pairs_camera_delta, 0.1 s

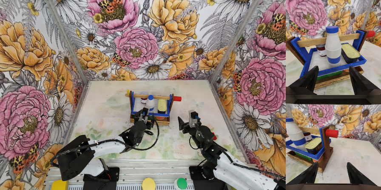R 255 134 802, -24 -62 75, 97 -20 14, 73. L 26 112 809, 32 -61 72, 94 27 -19, 73. Camera 889, 0 -63 -78

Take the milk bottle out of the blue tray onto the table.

R: position x=-1 y=-4 z=-5 rotation rx=+0.9 ry=-0.7 rz=+0.3 grip=-1 | L: position x=+1 y=-8 z=-6 rotation rx=+0.6 ry=+0.2 rz=-1.4 grip=-1
